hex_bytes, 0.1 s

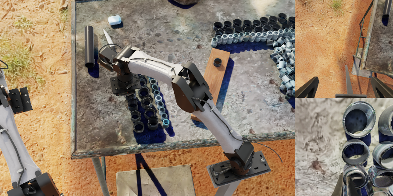R -79 1221 758, -3 99 10, 97 1 26, 7. L -403 959 550, -14 89 44, 95 0 31, 92. Camera 1255, 0 86 52, 100 0 0

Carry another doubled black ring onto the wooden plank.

80C818773825828804FDE800800800800800800000
